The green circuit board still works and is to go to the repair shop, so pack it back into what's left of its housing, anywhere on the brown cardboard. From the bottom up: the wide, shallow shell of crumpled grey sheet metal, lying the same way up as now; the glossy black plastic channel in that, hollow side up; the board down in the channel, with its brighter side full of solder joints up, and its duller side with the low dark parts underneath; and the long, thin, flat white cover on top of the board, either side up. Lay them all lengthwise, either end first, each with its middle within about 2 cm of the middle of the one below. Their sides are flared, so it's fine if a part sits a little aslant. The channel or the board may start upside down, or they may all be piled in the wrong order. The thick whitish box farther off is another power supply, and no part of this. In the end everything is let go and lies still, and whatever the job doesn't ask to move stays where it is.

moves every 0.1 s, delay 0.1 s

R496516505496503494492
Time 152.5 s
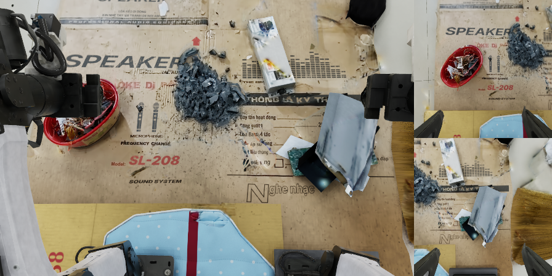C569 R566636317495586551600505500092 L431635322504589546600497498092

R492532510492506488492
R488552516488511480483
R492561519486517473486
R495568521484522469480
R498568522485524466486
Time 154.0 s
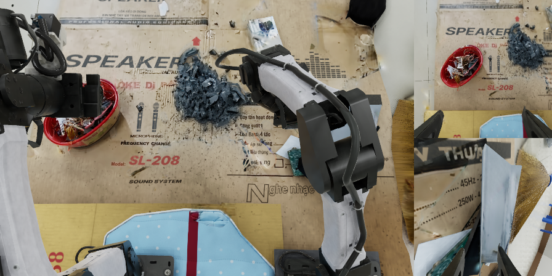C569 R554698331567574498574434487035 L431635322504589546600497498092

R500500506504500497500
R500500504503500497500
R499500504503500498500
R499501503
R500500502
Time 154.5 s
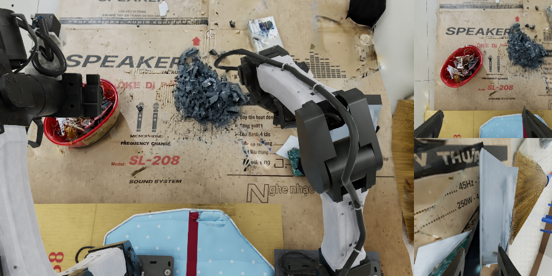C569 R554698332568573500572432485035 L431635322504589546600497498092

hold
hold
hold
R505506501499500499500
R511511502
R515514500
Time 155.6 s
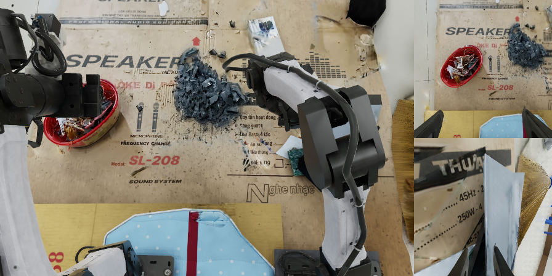C569 R558704334569572502572432483026 L431635322504589546600497498092

R507501496496499499500
R506501496497500499500
R506501496497500500500
R506502496
R505501496497500500475
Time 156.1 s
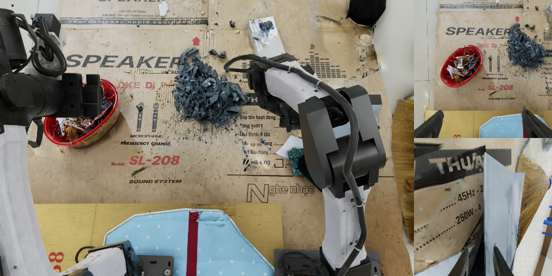C569 R559705333569572502571432484025 L431635322504589546600497498092

R503500498498500500475
R501500499499500500494
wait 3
R498485503502500502499
R496468506504500502499
R485454498503489503499
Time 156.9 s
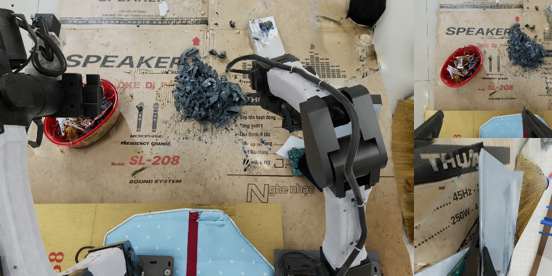C569 R560704332570571500571430487003 L431635322504589546600497498092

R475442492504478502499
R464449486505466502499
R456466483504459501499
R457481482501456499499
R460486480500455497499
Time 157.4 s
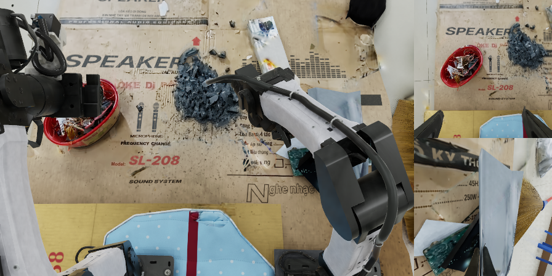C569 R548692327561576524576436508003 L431635322504589546600497498092

R460485480501455497499
R459483480502455496499
R458485480502455497499
R457487479502455497499
R456489478501455497499
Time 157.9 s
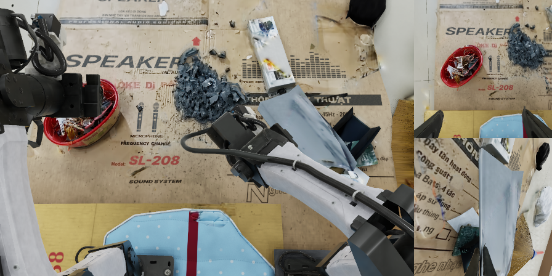C569 R531692319534576556561437548003 L431635322504589546600497498092

R455490477501455497499
R455491477501455498499
R454492476502454498499
R453494475502454499499
R452497473502453499499
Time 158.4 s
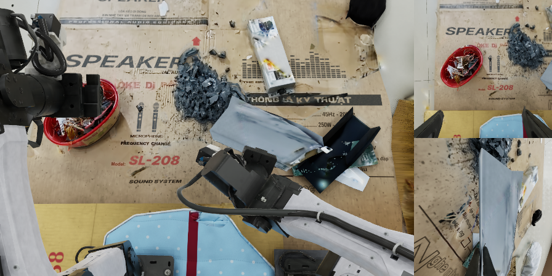C569 R513691311496574567527436572003 L431635322504589546600497498092

R454512473501456499499
R456526473501458499499
R470536478500470498499
R483542483499480496499
R491527489499489497499
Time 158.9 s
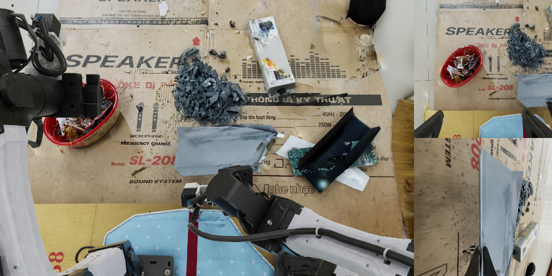C569 R498700304465573559492435575003 L431635322504589546600497498092

R493510493500493499499
R491496496501495502499
R491492498502496503499
R492493497501497503499
R492493498501498503499
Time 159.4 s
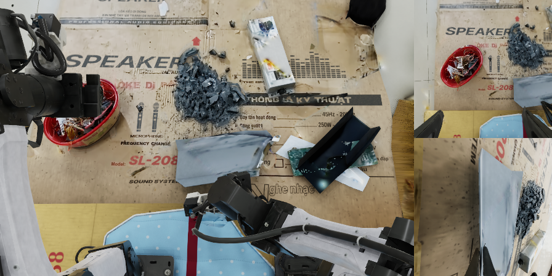C569 R498706302464575556485436576003 L431635322504589546600497498092

R493493498501498503499
R495493499501499503499
R496494500
R497495501
R499498501
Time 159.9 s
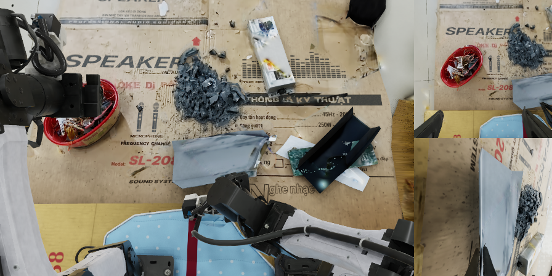C569 R496705301462574555485436575003 L431635322504589546600497498092

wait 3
R497509500
R494518499
R499527496
R508533494497501494499
R509524496498502495499
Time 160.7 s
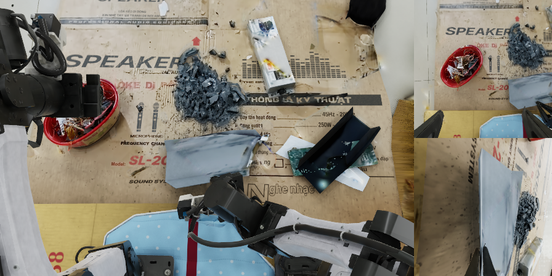C569 R493708302458571556486434574003 L431635322504589546600497498092

R508515498499502496499
R508510499499502497499
R508509499499503497499
R508509499499502497499
R507509499499502497499
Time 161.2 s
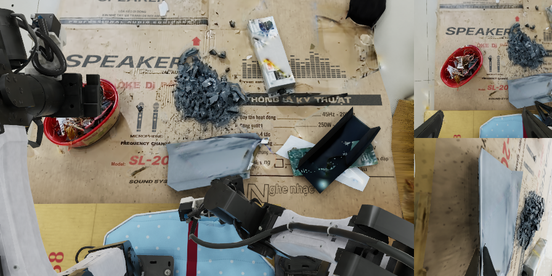C569 R493710301458572555485434574003 L431635322504589546600497498092

R506507499499502497519
R505505500499502498519
R503504499499501499512
R502504499
R502503498
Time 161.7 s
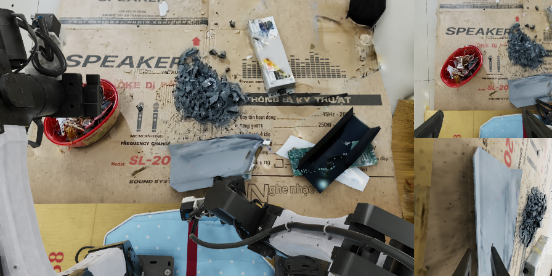C569 R494712301461573556486435574020 L431635322504589546600497498092

R501502499
R498489495501499503500
R495476491503497506500
R505464484502500503500
R517458481500503499500
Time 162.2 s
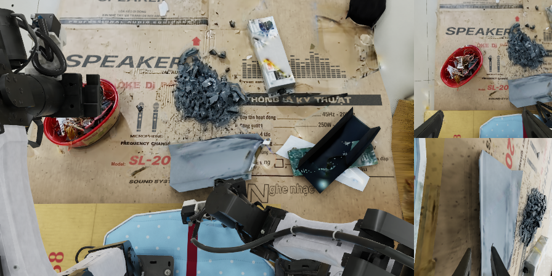C569 R495710298460573555484435575020 L431635322504589546600497498092

R522462498500518503500
R517461519502532511500
R520470529502541513500
R526477530502546513500
R529481532502548512500
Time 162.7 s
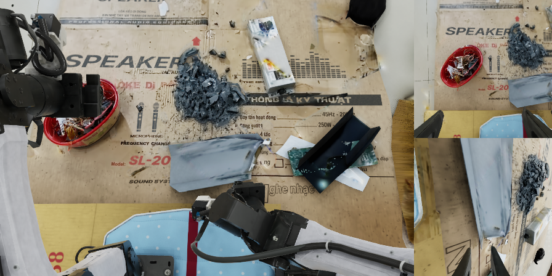C569 R508702297479577560503439579020 L431635322504589546600497498092

R529482532503549512500
R529481532504549513506
R529482531504549513506
R529483531505549513500
R528484530505548513500
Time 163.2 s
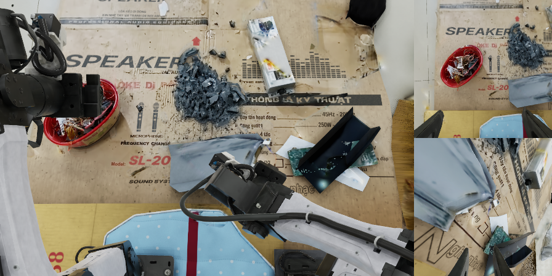C569 R523700306515579560551442564025 L431635322504589546600497498092

R528485530505548512500
R528486529505547511500
R527487529505547511500
R527489528505546510500
R527491528505546511505
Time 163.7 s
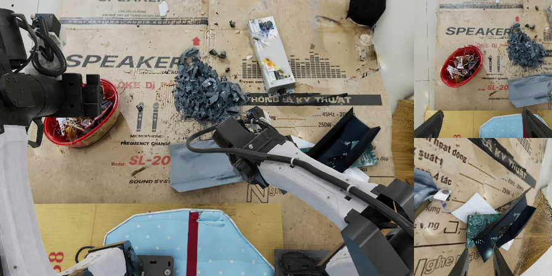C569 R537697315543581541582446520025 L431635322504589546600497498092

R527493527504546510505
R527493526504546510500
R526494526504546510500
R526497525504546509500
R526501526503546509500
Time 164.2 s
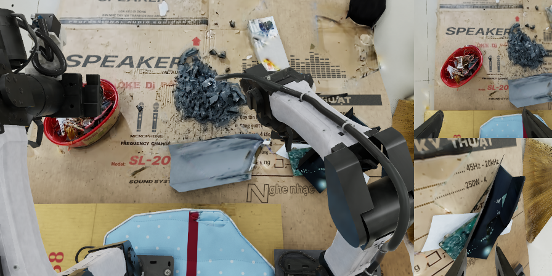C569 R550695323553584509582451469030 L431635322504589546600497498092

R518516520503536507500
R511530516504526506500
R503523508503515504500
R499511507503508503500
R499500506503504502500
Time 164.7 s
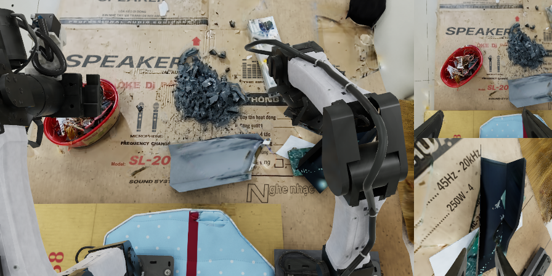C569 R556702328549587488567455441030 L431635322504589546600497498092

R500498506503503502500
R501498507502502501500
R501498507502502501500
R501498507
R500499504
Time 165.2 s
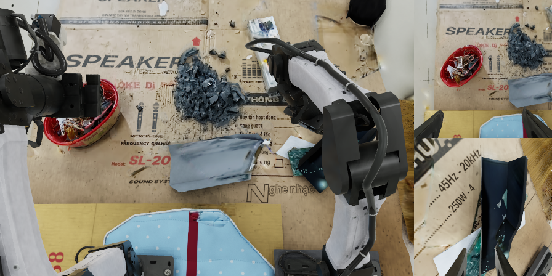C569 R556702329548587489565456438030 L431635322504589546600497498092

hold
hold
hold
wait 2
R507506499
R514512499
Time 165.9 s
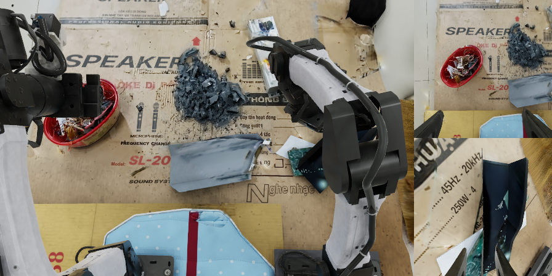C569 R556702330547588489565458437030 L431635322504589546600497498092

R517518494
R517522487495499499500
R513520486495497499492
R511518486495497499492
R509512487495497498495
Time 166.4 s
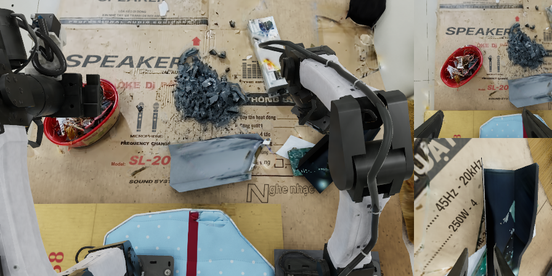C569 R561709331545589491564461434025 L431635322504589546600497498092

R506507489495497498500
R504505490496497498500
R504504491496497498500
R504504490496497498500
R504503491496497498500
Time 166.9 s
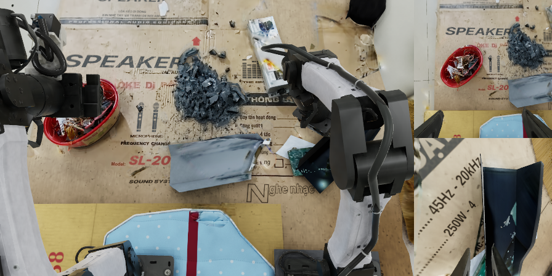C569 R561710330545589491564460435022 L431635322504589546600497498092

R503502493497498498479
R502500497498499499479
R501500498499499499495
hold
hold
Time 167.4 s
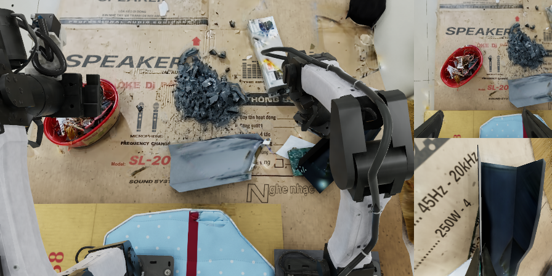C569 R562711328547588489565458437002 L431635322504589546600497498092

hold
R498482504502499500499
R496464508505498501499
R484455502504485501499
R472450500505471501500
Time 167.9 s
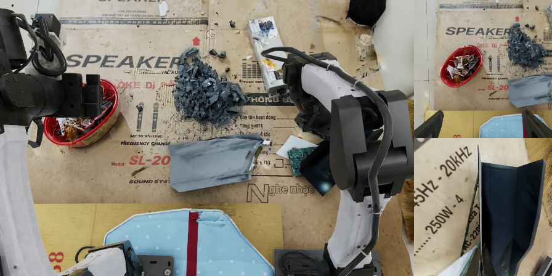C569 R563708327548587487566455439002 L431635322504589546600497498092

R461461494504460501499
R459478488501455500499
R461490489500455499500
R462491488499454498499
R461489489500454499499
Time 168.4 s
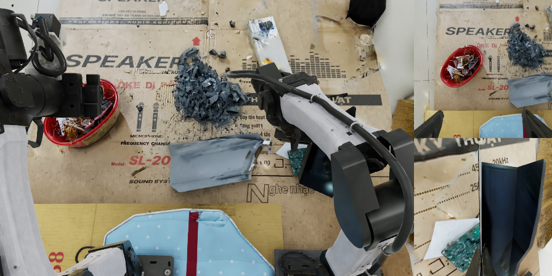C569 R548700323545588515588458478002 L431635322504589546600497498092

R460489489501453499500
R459489489501453499499
R459491488500453498500
R458492488500453498500
R457493487499452498500
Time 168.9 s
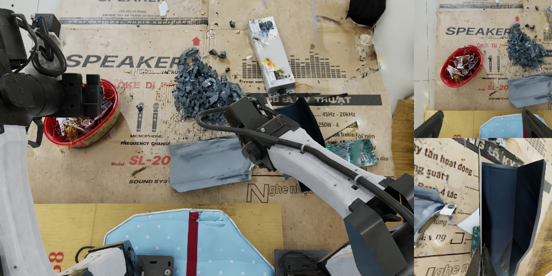C569 R533698319528587541585457531002 L431635322504589546600497498092

R456493485499451499500
R454494484499451499499
R453495483498451499500
R452496482498450499500
R451496481498450500500
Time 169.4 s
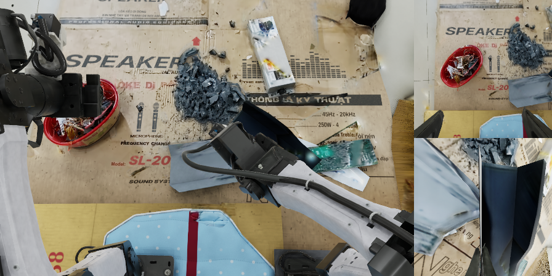C569 R517698315502586551552455573002 L431635322504589546600497498092

R450495480499449500500
R449497479499448501500
R449500478499448501500
R459514480498457501500
R468529482498467501500
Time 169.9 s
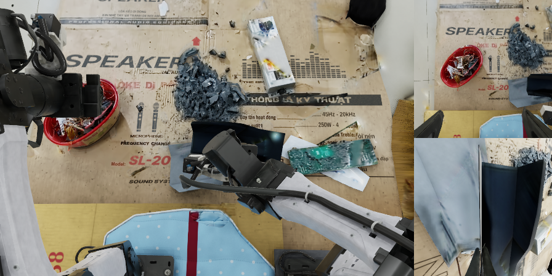C569 R501698311475585546503453588002 L431635322504589546600497498092

R481528483496479500500
R489516484495486500500
R488500490497491503500
R488496493498494504499
R489496494499495504500
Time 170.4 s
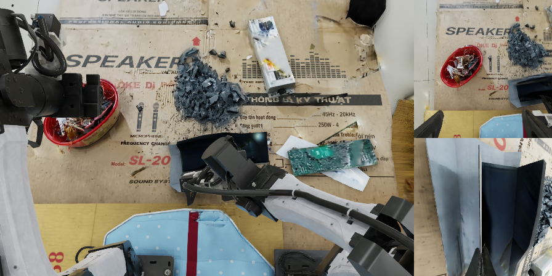C569 R497706308469587538484456588002 L431635322504589546600497498092

R489495494499496505500
R491496495499497504499
R494497497499498503499
R497497499
R498497500
